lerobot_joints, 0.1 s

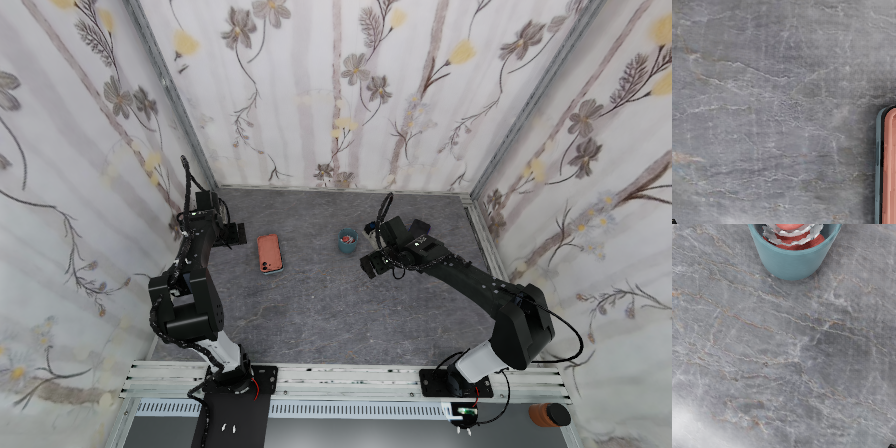R joints 35 91 70 -39 0 0, 327 -79 133, 40 28 -88, 57 -82 0, 95. L joints 16 97 76 -46 0 0, 384 409 129, 39 11 -92, 26 -96 0, 95. Camera -109 72 891, 60 -3 -80, 1 -100 4
{"right_j1.pos": 34.5, "right_j2.pos": 91.4, "right_j3.pos": 70.1, "right_j4.pos": -39.2, "right_j5.pos": 0.2, "right_j6.pos": -0.1, "right_grip.pos": 99, "left_j1.pos": 15.8, "left_j2.pos": 96.9, "left_j3.pos": 76.4, "left_j4.pos": -46.3, "left_j5.pos": 0.5, "left_j6.pos": 0.1, "left_grip.pos": 99}

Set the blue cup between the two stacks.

{"right_j1.pos": 34.7, "right_j2.pos": 91.7, "right_j3.pos": 70.2, "right_j4.pos": -39.8, "right_j5.pos": 0.6, "right_j6.pos": 0.0, "right_grip.pos": 100, "left_j1.pos": 15.8, "left_j2.pos": 96.9, "left_j3.pos": 76.4, "left_j4.pos": -46.3, "left_j5.pos": 0.5, "left_j6.pos": 0.1, "left_grip.pos": 100}
